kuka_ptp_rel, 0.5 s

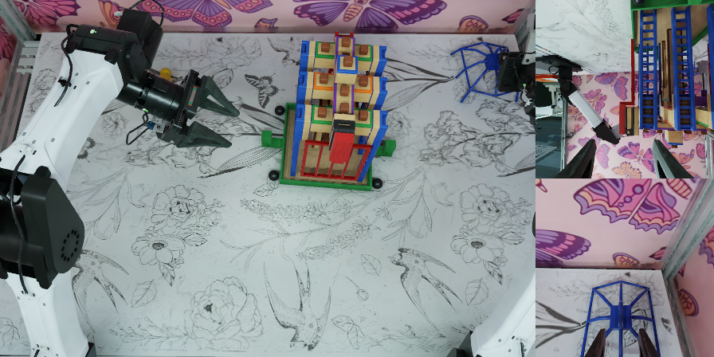R joints -22 128 91 6 -18 -12, 592 -477 115, 87 0 -49, 0 -100 1, 29. L joints -13 121 112 -78 60 -92, 375 67 219, -17 -85 -49, 98 -20 1, 54. Camera 3 2 866, 40 0 -92, 0 -100 0

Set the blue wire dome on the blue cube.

R: PTP_REL {A1 0.32, A2 1.46, A3 1.50, A4 0.09, A5 0.34, A6 0.25}
R: GRIP(27.9)
L: GRIP(54.5)
